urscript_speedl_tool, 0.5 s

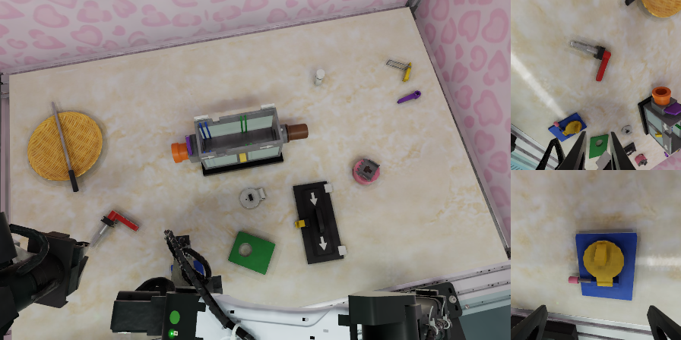R -140 702 -59, -21 98 7, 97 20 12, 93. L -296 580 20, 7 94 34, 19 -35 92, 22. Camera 767, 0 96 28, 100 0 0

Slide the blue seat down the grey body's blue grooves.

speedl(in_tool([0.011, -0.015, 0.018, -0.10, -0.09, -0.06]), a=5) # right
rq_move(0) # right
speedl(in_tool([0.001, 0.000, 0.000, 0.01, 0.01, 0.00]), a=5) # left
rq_move(195) # left
